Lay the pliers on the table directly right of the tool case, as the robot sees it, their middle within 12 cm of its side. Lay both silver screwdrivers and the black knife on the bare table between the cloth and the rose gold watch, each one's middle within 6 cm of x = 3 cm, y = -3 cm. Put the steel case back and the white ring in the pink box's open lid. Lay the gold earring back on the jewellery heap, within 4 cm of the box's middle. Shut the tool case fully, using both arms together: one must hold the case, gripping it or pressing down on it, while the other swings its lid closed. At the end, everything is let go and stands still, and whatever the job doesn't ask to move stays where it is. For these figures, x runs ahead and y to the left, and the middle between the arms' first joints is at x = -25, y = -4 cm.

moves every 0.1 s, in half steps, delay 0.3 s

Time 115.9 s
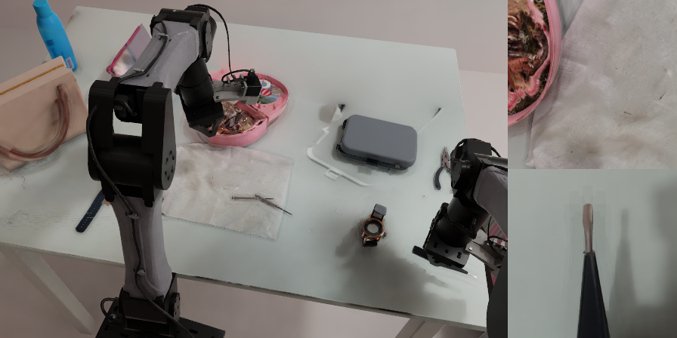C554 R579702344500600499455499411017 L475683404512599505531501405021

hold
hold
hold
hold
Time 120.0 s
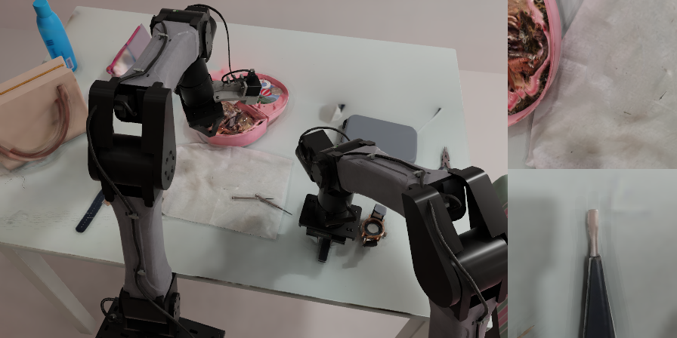C554 R534711357500600500596500474024 L475683404512599505531501405021

R501436502
R499408504
R499374504
R501352496
R505330486500502500505
R508320477500502500505
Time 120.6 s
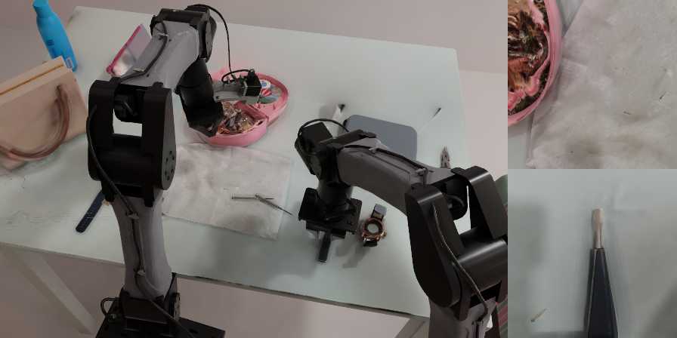C554 R533705358500600499596500474024 L475683404512599505531501405021

R541332460503502497500
R572350445504502493500
R614384430510502491506 L513506488501510502500
R637406432520500488506 L529512476501520504500
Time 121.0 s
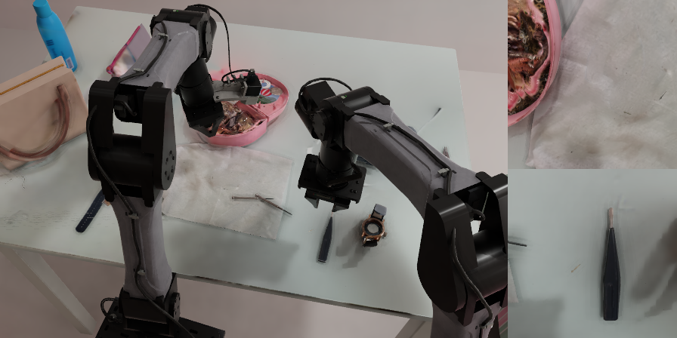C554 R532684362499600503596502474028 L475683404512599505531501405021

R649428432525498485521 L561526448500542508500
R651440436526496482518 L586534427503562512500
R645448448528492482528 L601532414508578514500
R643450455533492483519 L604528416512584513500
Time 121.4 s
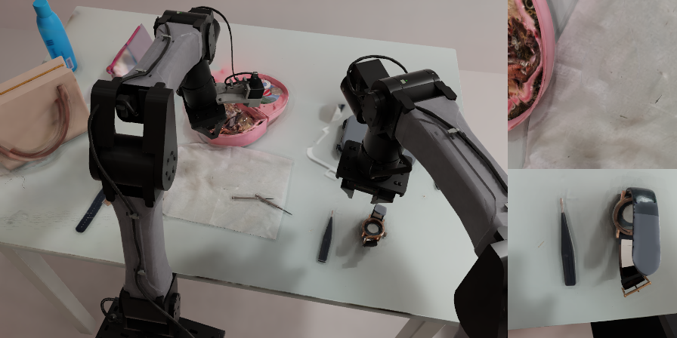C554 R548668355500600510595503470038 L478685402512599503526499403021

R630450460533490483524 L595526424514582513500
R618448470535488482516 L591530430514580513500
R586454483529484486514 L563522450513562511500
R560464492524484489507 L542516466513548509500
